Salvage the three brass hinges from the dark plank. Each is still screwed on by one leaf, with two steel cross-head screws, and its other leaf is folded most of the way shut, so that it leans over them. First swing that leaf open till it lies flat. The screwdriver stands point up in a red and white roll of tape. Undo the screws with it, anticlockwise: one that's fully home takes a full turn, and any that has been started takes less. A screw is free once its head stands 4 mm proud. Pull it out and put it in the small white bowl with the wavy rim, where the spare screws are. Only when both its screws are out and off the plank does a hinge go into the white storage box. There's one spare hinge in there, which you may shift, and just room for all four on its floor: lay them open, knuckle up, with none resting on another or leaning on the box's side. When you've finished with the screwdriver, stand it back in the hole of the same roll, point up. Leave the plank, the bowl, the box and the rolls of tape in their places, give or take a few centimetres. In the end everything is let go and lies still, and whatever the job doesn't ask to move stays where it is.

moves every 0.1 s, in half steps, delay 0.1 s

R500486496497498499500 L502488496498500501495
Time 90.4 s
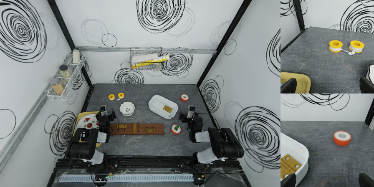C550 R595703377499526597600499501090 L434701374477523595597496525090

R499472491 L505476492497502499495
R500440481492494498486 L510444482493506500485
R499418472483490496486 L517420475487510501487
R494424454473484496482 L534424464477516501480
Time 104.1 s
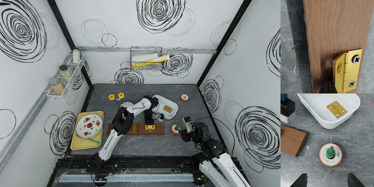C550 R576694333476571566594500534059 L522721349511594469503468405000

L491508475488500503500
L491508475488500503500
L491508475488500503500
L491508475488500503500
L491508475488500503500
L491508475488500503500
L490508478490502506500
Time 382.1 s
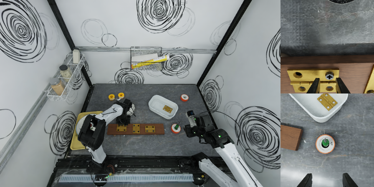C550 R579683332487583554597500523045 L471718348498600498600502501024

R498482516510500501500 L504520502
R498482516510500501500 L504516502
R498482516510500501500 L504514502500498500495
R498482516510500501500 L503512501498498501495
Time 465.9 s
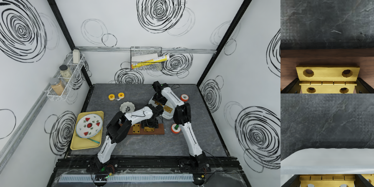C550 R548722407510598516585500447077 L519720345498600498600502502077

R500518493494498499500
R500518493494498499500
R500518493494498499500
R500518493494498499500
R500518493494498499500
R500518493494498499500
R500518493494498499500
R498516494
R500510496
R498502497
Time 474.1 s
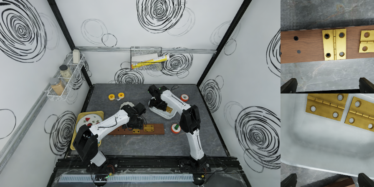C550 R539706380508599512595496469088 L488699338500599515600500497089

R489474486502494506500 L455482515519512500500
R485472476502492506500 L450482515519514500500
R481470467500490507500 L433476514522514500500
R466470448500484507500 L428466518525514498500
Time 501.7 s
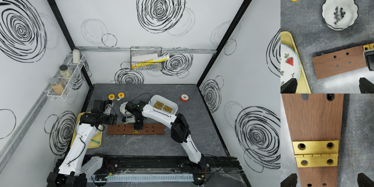C550 R498710348495600504498496600087 L451681346510587549598500480089

R484536475490498499500
R484540472490498499500
R485538474490498499500
R489532476490500499500
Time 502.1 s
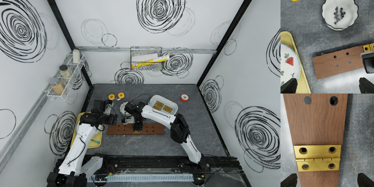C550 R497712347495600504496496600087 L451681346510587549598500480089

R490526480490500499500
R490524480490500499500
R491524479490500499500
R493524481490500499500
R491524479490500499500
R491524479490500499500
R493524481490500499500
R493524481490500499500
R491524479490500499500
R491524479490500499500
R493524481490500499500
R491524479490500499500
R491524479490500499500
R493524481490500499500
R491524479490500499500
R493524478490500499500
R493524478490500499500
R493524478490500499500
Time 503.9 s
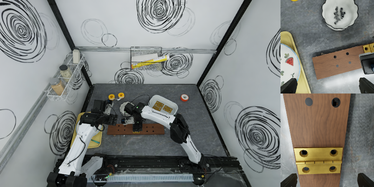C550 R496712346495600504496496600087 L451681346510587549598500480089

R493522481490500499500
R493520481490500499500
R494520483490500499500
R494518483492500498500
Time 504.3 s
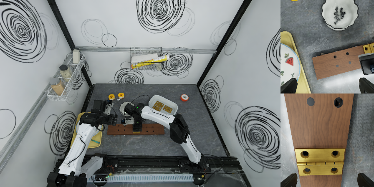C550 R496713346495600503496497600087 L451681346510587549598500480089

R495516484492502498500
R495516484493502500500
R494514487493502500500
R494514487493502500500
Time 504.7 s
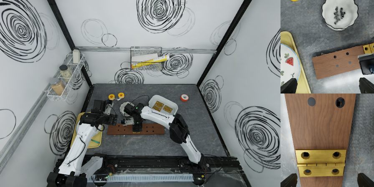C550 R496714346495600503496497600087 L451681346510587549598500480089

R494512487493502500500
R494512487493502500500
R494516483493502500500
R491520479493500500500
R491526479493500500500
R493530481493502500500
R495532484493502500500
R494526487493502500500
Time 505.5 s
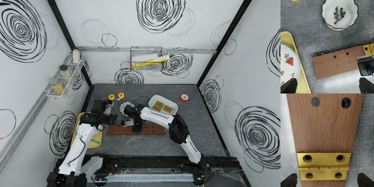C550 R496716344496600502495498600087 L451681346510587549598500480089

R492520488494502502500
R492516488494502502500
R494516487493502500500
R496514486493502500500
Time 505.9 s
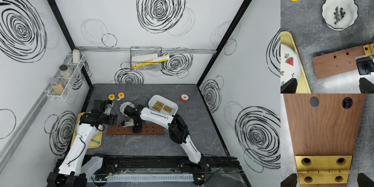C550 R496717345495600502495497600087 L451681346510587549598500480089

R496514486493502500500
R496514486493502500500
R496514486493502500500
R496514486493502500500
R497514488493502500500
R498512489
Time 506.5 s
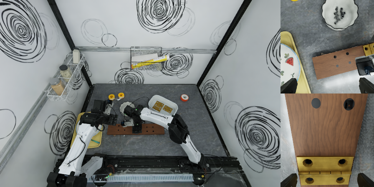C550 R495717344495600501495499600087 L451681346510587549598500480089

R500506496
hold
hold
hold
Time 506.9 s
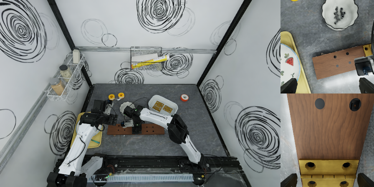C550 R495718343495600499496500600087 L451681346510587549598500480089

R500500500500502500495
R500500500500502500495
R500500500500500500490
R500500500500500500490
R500500500500500500490
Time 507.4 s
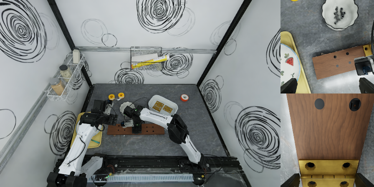C550 R495718343495600499496500600078 L451681346510587549598500480089

R500500500500500500490
R500500500500500500495
R500500500500500500495
R500500500500500500495
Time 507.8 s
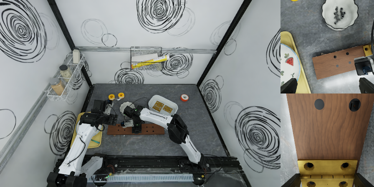C550 R495718343495600499496500600076 L451681346510587549598500480089

R500500500500500500505
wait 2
R500490500
R500480500
R504458502500504500500
R506438506500510500500
R517430515503522501500
R528432522503534501500
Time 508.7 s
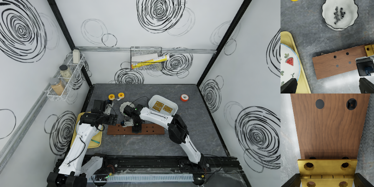C550 R495715343495600499498501600076 L451681346510587549598500480089

R541440523502544499500
R548430533503550501500
R548422541508554505500
R548414541510554505500
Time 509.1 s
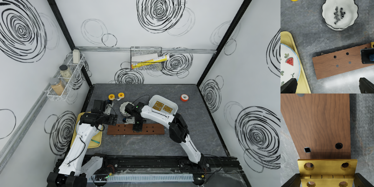C550 R500714345499600496517504598076 L451681346510587549598500480089

R548416541513554506500
R552426540513554506500
R558440541512554504500
R563452543511556502500
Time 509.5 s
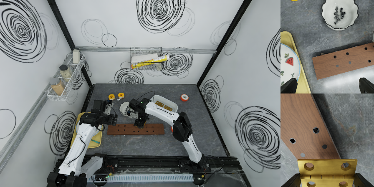C550 R506708349498600498542503591076 L451681346510587549598500480089

R561458544511556502500
R560460545511554502500
R557458544513554501500
R556456547514554503500
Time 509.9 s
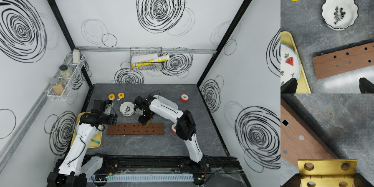C550 R515708354500600497565502576076 L451681346510587549598500480089

R556456547516554502500
R558456546516554502500
R558456546516554502500
R560458545516554502500
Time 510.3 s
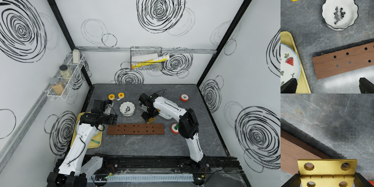C550 R522707359501600498582501557076 L451681346510587549598500480089

R560458545514554500500
R561458546514554500500
R561458544516554499500
R561458544516552499500
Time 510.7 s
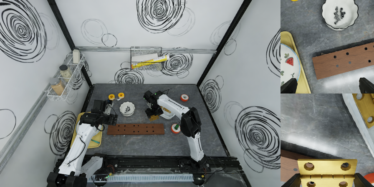C550 R530707364502600498594499534076 L451681346510587549598500480089

R563458543515552497500
R563458543515552497500
R564458544515554497500
R564458544515554497500
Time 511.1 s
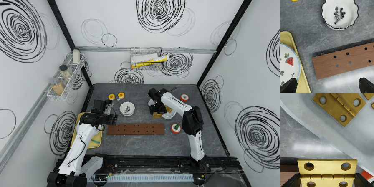C550 R538707369502600498600498509076 L451681346510587549598500480089

R564458544514554496500
R564456544514554496500
R561460544514552496500
R558470539511548495500
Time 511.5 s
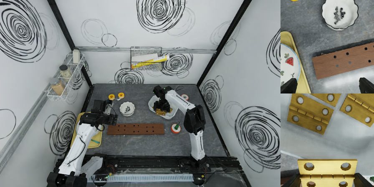C550 R545706374502600500598498482076 L451681346510587549598500480089

R550476530509538492500
R542480528507532493500
R538484526507528493500
R537488524507524493500
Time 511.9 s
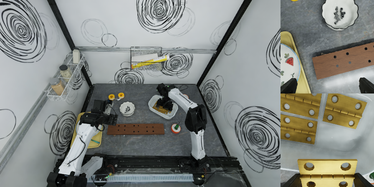C550 R550705378502600500593498464076 L451681346510587549598500480089

R537488521506522491500
R535486521507520493500
R533486522507520493500
R534486523507520493500
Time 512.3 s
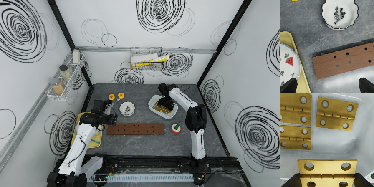C550 R553706379503600500589497455076 L451681346510587549598500480089

R531486523507516493500
R526484519507510493500
R522482516507506493500
R519480514507504493500
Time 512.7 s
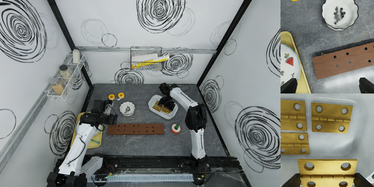C550 R555707380503600499586497450076 L451681346510587549598500480089

R519480514507504493500
R520480513507504493500
R520480513507502493500
R520480513507502493500
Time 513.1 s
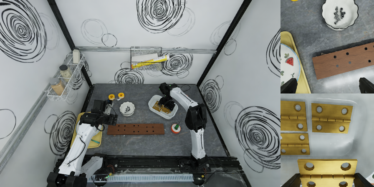C550 R555707380503600499586497449076 L451681346510587549598500480089

R520480513507502493500
R520480513507502493500
R520480513507502493500
R520480513507502493500
R518482510506502494500
R514488507504502495500
R508492502
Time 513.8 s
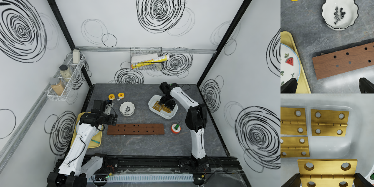C550 R557705382505600501585496448076 L451681346510587549598500480089

R504494500
R503494501
R502494499
R502494499
R502494499
R502494499
R502494499
R502494499
R500494500
R500494500
R500494500
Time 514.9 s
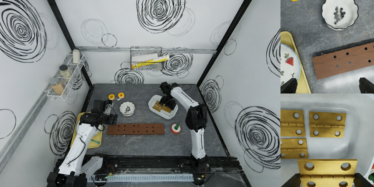C550 R557705382506600502585495448076 L451681346510587549598500480089

R500506500
R498516501
R497540499502502499500
R498556497
R497548499503504501500
R495542503
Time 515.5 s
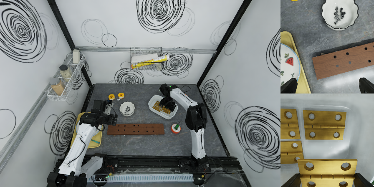C550 R558711381508600500585493447076 L451681346510587549598500480089

R494536509507502503500
R492532505
R493528504
R495526503
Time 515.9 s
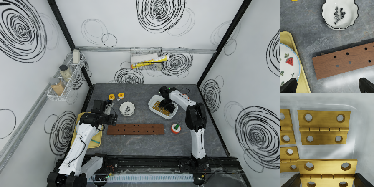C550 R558716381507600501584494446076 L451681346510587549598500480089

R496528500
R496528498
R494524499
R496526498
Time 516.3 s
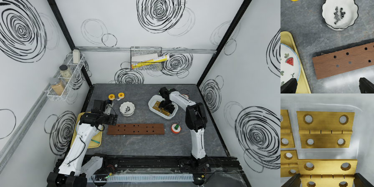C550 R558718381507600502584495446076 L451681346510587549598500480089

R496526498
R498526497
R498522497
R498518497
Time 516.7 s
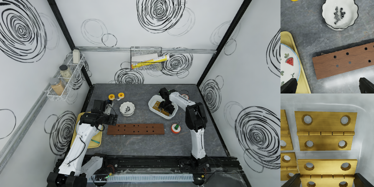C550 R558720381507600502584496446076 L451681346510587549598500480089

R497518495
R498518494
R498518494
R498518494
R497518492
R497518492
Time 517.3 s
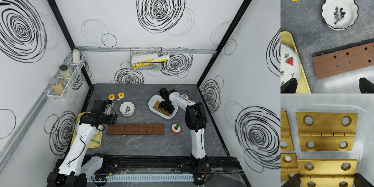C550 R558720382506600503584496446076 L451681346510587549598500480089

R500514493
R500512496
R500512496
R500512496
R500512496
R500512496
R500512496
R500512496
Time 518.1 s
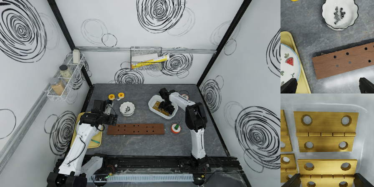C550 R558721381506600503584496446076 L451681346510587549598500480089

R500510496
R499508498
R499506498
R499506498
R499506498
R499506498
R499506498
R499506498
R499506498
R499506498
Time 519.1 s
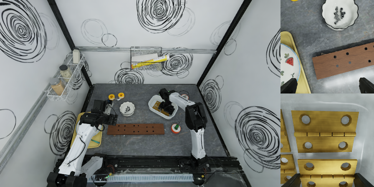C550 R558722381507600502584496446076 L451681346510587549598500480089

hold
hold
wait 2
R499504498
R497508499
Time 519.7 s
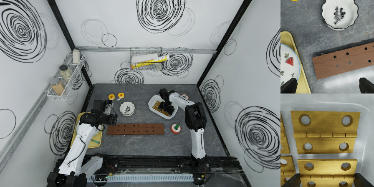C550 R558722381507600502584496446076 L451681346510587549598500480089

R497512499
R497512502
R498508501
R497504502
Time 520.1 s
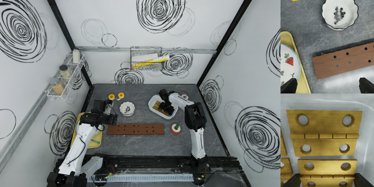C550 R558724381507600502584495446076 L451681346510587549598500480089

R498500501501500502514
R498500501500500500506
hold
hold
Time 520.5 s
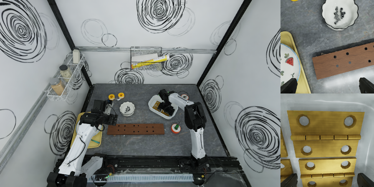C550 R558724381507600502584495446084 L451681346510587549598500480089

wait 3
R497490499
R498480501
R497450502
R495420508
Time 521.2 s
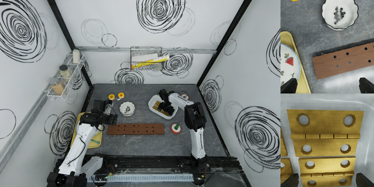C550 R558723381507600502584495446083 L451681346510587549598500480089

R493398507
R491388501500500500500
R486400490501500497500
R481416481500500496500
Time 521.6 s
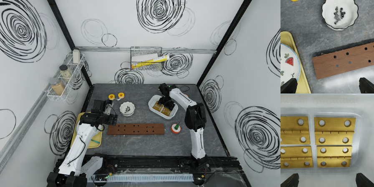C550 R555708386505600506584499445083 L451681346510587549598500480089

R473434477500500493500
R470438479503500493500
R470444483506500494500
R472448487506502494500
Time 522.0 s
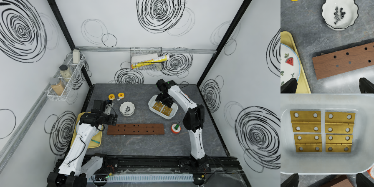C550 R549696384506599510585500447083 L451681346510587549598500480089

R482458490504504495500
R488468493501504494500
R501484490500504496500
R507492493
